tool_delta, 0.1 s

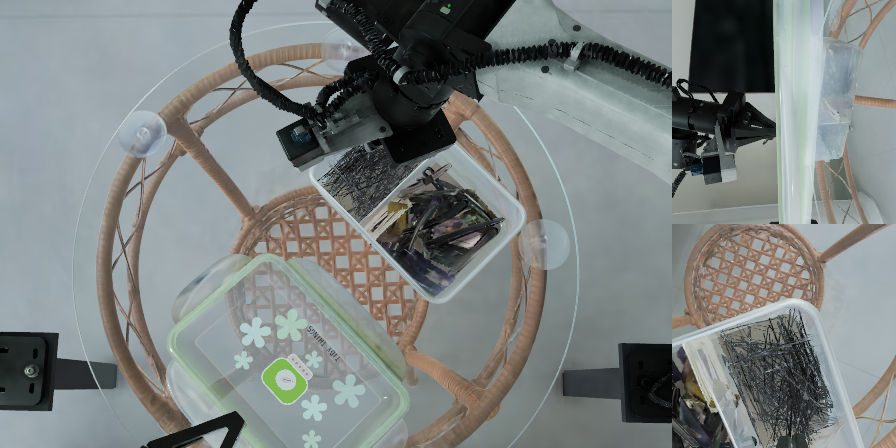R 31 745 232, -26 96 -10, -42 -1 91, 2. L -96 715 -36, 72 16 67, -7 98 -16, 11. Camera 854, -1 98 20, 100 1 0

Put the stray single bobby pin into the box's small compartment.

R494506530497501499498 L500500500500500500489
